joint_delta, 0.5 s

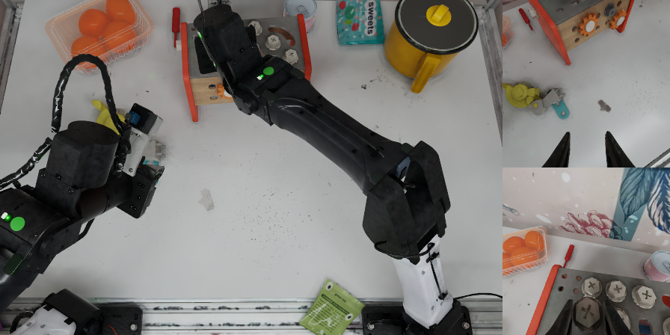R joints 43 126 112 -18 23 15, 506 64 209, 83 24 -51, 26 -97 -4, 28. L joints -29 57 58 -51 1 0, 239 165 228, 54 -33 -78, -51 -86 1, 32. Camera 12 10 876, 33 -1 -94, 0 -100 1

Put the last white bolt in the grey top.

R500512497497498479472 L500500500500500500499
